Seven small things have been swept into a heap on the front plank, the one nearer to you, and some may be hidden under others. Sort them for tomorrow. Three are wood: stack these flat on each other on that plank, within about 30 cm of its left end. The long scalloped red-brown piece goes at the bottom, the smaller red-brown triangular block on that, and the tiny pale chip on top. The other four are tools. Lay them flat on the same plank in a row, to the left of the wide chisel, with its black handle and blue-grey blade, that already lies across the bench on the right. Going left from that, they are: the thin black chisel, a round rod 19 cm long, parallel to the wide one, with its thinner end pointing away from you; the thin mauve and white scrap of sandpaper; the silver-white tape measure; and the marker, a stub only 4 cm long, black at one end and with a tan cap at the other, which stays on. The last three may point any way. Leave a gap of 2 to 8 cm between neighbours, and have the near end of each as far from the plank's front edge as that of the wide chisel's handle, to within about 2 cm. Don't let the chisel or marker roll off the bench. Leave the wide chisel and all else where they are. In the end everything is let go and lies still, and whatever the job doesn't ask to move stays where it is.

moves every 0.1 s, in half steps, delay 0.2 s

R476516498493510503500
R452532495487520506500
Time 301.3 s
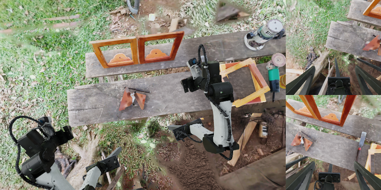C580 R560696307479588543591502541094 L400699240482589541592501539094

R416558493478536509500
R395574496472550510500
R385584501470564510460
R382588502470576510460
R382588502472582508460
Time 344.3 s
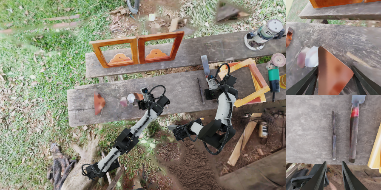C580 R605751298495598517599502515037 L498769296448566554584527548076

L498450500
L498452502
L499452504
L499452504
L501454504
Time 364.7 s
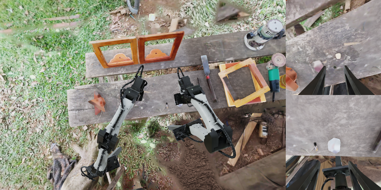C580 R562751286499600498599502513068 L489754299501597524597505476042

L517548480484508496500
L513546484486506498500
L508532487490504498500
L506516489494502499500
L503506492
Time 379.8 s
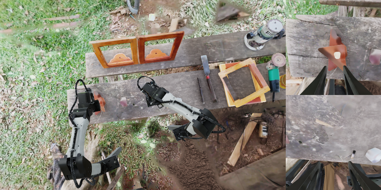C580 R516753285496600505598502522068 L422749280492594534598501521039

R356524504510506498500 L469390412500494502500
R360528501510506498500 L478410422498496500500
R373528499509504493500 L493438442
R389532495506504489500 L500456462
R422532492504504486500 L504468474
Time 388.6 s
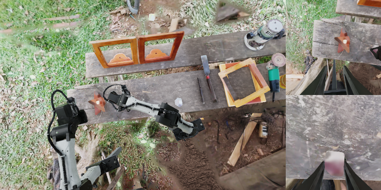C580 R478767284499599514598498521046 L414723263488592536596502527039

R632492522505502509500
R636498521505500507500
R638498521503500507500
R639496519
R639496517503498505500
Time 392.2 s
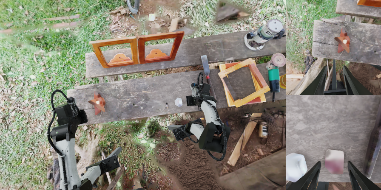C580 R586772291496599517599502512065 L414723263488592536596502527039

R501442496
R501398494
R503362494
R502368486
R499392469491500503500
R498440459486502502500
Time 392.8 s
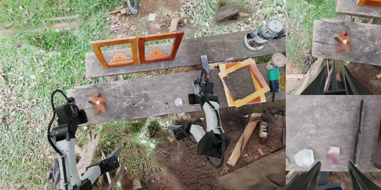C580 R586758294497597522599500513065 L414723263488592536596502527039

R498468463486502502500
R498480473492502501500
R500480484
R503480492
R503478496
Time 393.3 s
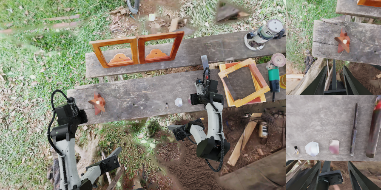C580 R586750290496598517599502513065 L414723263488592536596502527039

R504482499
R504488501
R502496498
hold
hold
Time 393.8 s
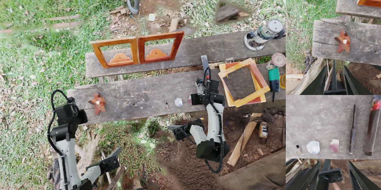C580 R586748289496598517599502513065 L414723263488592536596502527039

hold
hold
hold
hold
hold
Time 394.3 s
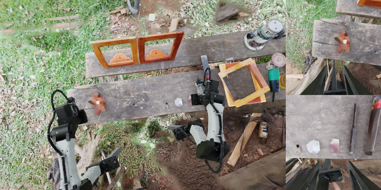C580 R586748289496598517599502513065 L414723263488592536596502527039

hold
hold
hold
hold
hold
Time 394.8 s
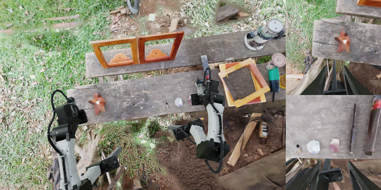C580 R586747289496598517599502513065 L414723263488592536596502527039

hold
hold
hold
hold
hold
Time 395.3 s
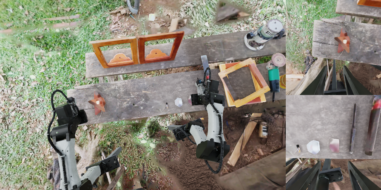C580 R586747289496598517599502513065 L414723263488592536596502527039

done
